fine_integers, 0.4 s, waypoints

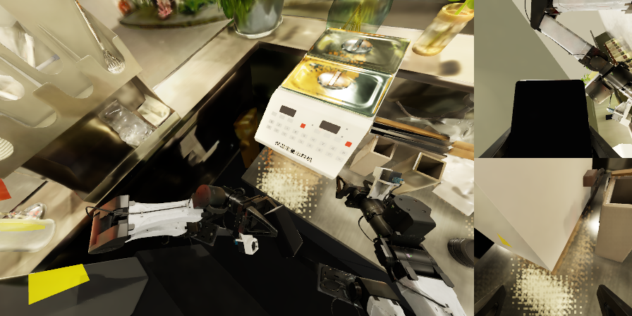R 319 -235 177, 85 28 -45, 17 -95 -26, 94. L 95 -19 329, -19 -93 30, 50 -36 -79, 70. Camera 62 4 734, 39 28 -88, 31 -94 -16
31936,-23497,17662,-24338,-284,-14383,9373,9534,-1930,32879,6588,15574,-22641,6979

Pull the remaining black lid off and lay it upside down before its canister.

22118,-17386,24557,-22631,-2870,-9267,9420,9535,-1931,32878,6599,15562,-22629,2852
